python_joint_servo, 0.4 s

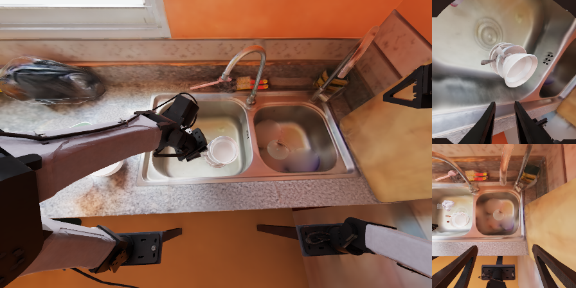R joints -14 75 99 -84 -6 -11, 273 -353 515, 50 0 -87, 0 -100 0, 92. L joints -31 99 57 -28 18 -57, 286 85 233, 12 -41 -90, 36 -83 42, 33. Camera 62 56 748, 44 -4 -90, -4 -100 2
right.servo_j([-0.240, 1.316, 1.736, -1.469, -0.106, -0.199])
right.gripper.move(0.092)
left.servo_j([-0.542, 1.732, 0.995, -0.490, 0.311, -0.992])
left.gripper.move(0.033)

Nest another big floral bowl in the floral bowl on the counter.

left.servo_j([-0.579, 1.791, 0.999, -0.363, 0.254, -1.061])
left.gripper.move(0.034)
